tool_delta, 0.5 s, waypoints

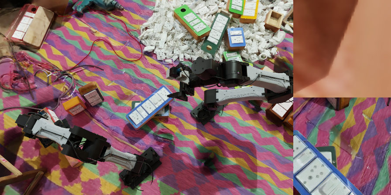R 100 815 322, -78 62 6, 8 -1 100, 94. L -404 1024 149, 1 100 0, 80 -1 59, 93. Camera 1073, 0 95 31, 100 0 0

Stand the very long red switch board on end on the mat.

R501500500500500500501 L503497499500501500502
